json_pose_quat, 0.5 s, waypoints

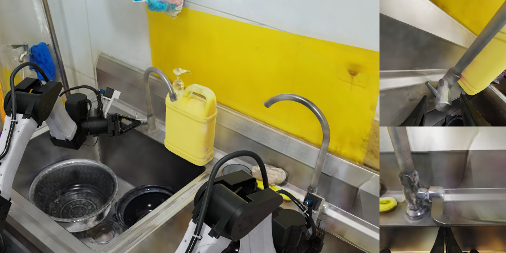R 555 -286 22, 98 0 -22, 0 -100 -1, 0. L 563 343 38, 82 -58 -6, -49 -74 45, 43. Camera -285 -614 874, 63 54 -56, 66 -76 0
{"right": {"position": [0.555, -0.286, 0.022], "rotation": [0.001, -0.781, 0.003, -0.625], "gripper": 0.000}, "left": {"position": [0.563, 0.343, 0.038], "rotation": [0.354, 0.726, -0.053, 0.588], "gripper": 0.043}}

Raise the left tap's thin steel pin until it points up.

{"right": {"position": [0.559, -0.281, 0.051], "rotation": [-0.004, -0.777, 0.005, -0.629], "gripper": 0.001}, "left": {"position": [0.567, 0.338, 0.038], "rotation": [0.353, 0.725, -0.050, 0.589], "gripper": 0.036}}
